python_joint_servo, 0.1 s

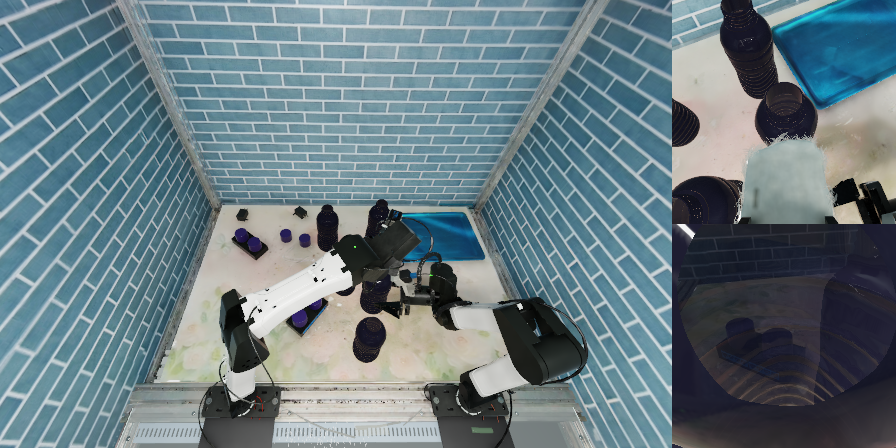R joints 16 88 24 42 -63 -19, 256 -73 129, 14 98 -16, 99 -15 -2, 74. L joints -60 106 112 -57 -28 -26, 300 -67 286, 68 -26 -68, -40 -92 -4, 34. Camera -115 70 882, 65 -2 -76, -1 -100 2
right.servo_j([0.282, 1.533, 0.417, 0.740, -1.108, -0.340])
right.gripper.move(0.074)
left.servo_j([-1.056, 1.854, 1.960, -0.989, -0.493, -0.453])
left.gripper.move(0.034)

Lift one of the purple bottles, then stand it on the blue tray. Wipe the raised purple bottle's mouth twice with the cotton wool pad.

right.servo_j([0.280, 1.536, 0.421, 0.742, -1.115, -0.344])
right.gripper.move(0.034)
left.servo_j([-1.061, 1.813, 1.891, -0.880, -0.517, -0.452])
left.gripper.move(0.000)
